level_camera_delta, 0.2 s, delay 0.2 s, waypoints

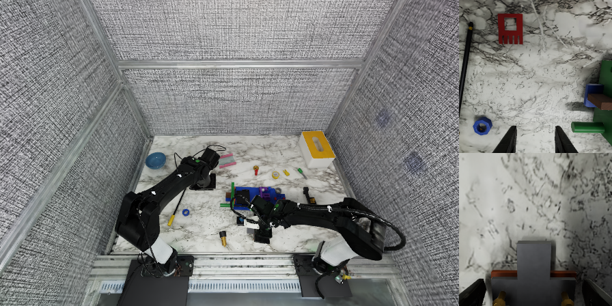R 113 878 277, -27 96 2, 7 0 100, 87. L -115 766 437, -1 97 25, 100 0 1, 33. Camera 897, -1 77 64, 100 1 0

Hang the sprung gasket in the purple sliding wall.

R500500500500500502475 L500500500500501499501
